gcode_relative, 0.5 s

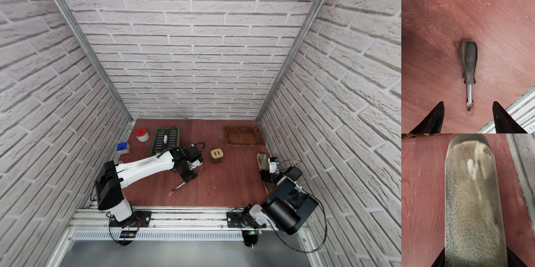R 251 -490 34, 64 -3 -77, -5 -100 -1, 61. L 208 17 101, 5 -7 -100, -81 -59 1, 61. Camera -52 -55 810, 62 -1 -78, 0 -100 1

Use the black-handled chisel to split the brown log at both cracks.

T1 G91 G1 X0.7 Y1.0 Z29.1 A-0.1 B-0.2 C0.0 S20.2
T2 G91 G1 X-0.9 Y-3.0 Z-32.7 A0.5 B0.0 C0.4 S61.8
